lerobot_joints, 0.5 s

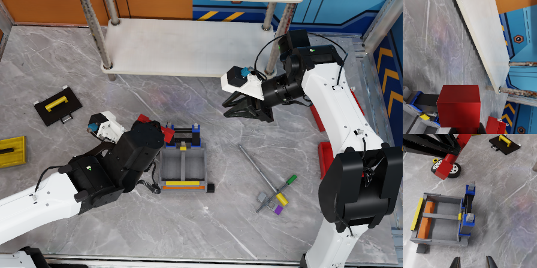R joints 9 110 100 -73 -55 -83, 354 -108 202, -7 81 -58, 100 8 0, 23. L joints -52 79 55 -16 -32 -97, 308 57 187, 82 -19 -54, 44 -39 80, 16. Camera -43 -40 890, 43 -1 -90, 2 -100 2
{"right_j1.pos": 9.0, "right_j2.pos": 110.0, "right_j3.pos": 99.7, "right_j4.pos": -73.3, "right_j5.pos": -54.6, "right_j6.pos": -82.8, "right_grip.pos": 24, "left_j1.pos": -51.6, "left_j2.pos": 78.9, "left_j3.pos": 55.1, "left_j4.pos": -15.8, "left_j5.pos": -31.7, "left_j6.pos": -97.0, "left_grip.pos": 16}

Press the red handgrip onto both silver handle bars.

{"right_j1.pos": 9.0, "right_j2.pos": 110.0, "right_j3.pos": 99.7, "right_j4.pos": -73.3, "right_j5.pos": -54.6, "right_j6.pos": -82.8, "right_grip.pos": 25, "left_j1.pos": -58.8, "left_j2.pos": 94.6, "left_j3.pos": 56.0, "left_j4.pos": 15.2, "left_j5.pos": -55.0, "left_j6.pos": -106.1, "left_grip.pos": 0}
